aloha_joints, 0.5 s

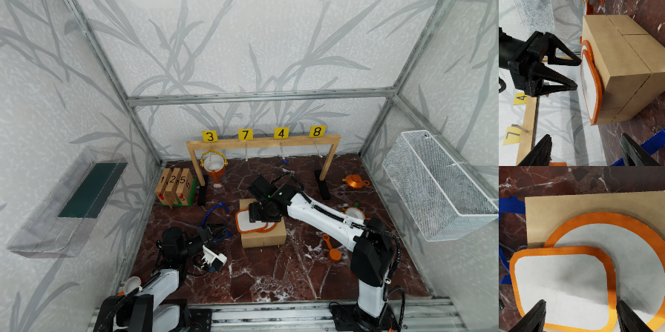R joints 46 112 97 -55 -1 43, 315 25 132, 23 26 -94, 8 -97 -25, 63. L joints 1 70 11 42 58 105, 261 162 135, 50 -85 -16, -8 14 -99, 65. Camera -54 50 869, 65 1 -76, -2 -100 -3
[0.016, 1.213, 0.185, 0.726, 1.015, 1.836, 0.71, 0.807, 1.950, 1.701, -0.953, -0.009, 0.759, 0.69]

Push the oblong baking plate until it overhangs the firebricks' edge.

[0.016, 1.216, 0.185, 0.726, 1.015, 1.836, 0.72, 0.807, 1.950, 1.681, -0.946, 0.012, 0.779, 0.70]
